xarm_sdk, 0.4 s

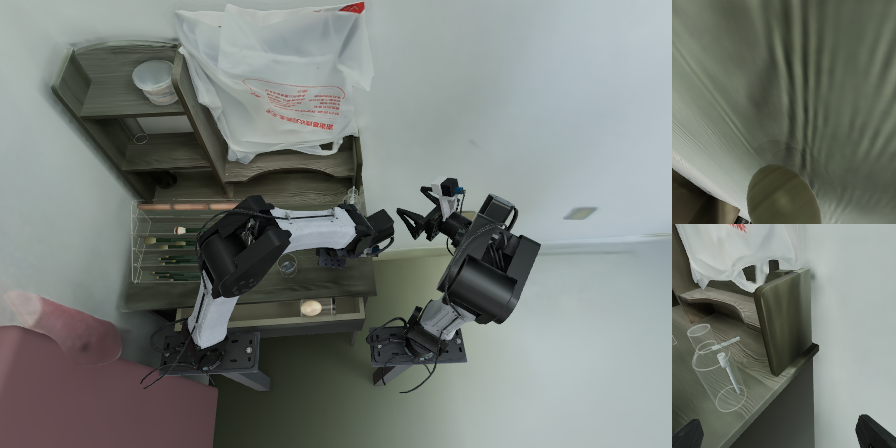R 308 -244 114, 70 69 -17, 68 -72 -12, 93. L 246 -24 20, 41 32 -85, -91 17 -37, 14. Camera -148 -31 858, 48 -3 -88, -4 -100 1
right.set_servo_cartesian([308.0, -243.8, 114.2, -145.0, -78.1, 9.0])
right.set_gripper_position(839)
left.set_servo_cartesian([245.7, -24.4, 20.0, -156.3, 21.2, -91.3])
left.set_gripper_position(121)

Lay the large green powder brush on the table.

right.set_servo_cartesian([308.1, -243.9, 114.2, -145.0, -78.1, 9.0])
right.set_gripper_position(848)
left.set_servo_cartesian([247.1, -25.0, 21.0, -155.8, 21.2, -91.4])
left.set_gripper_position(359)
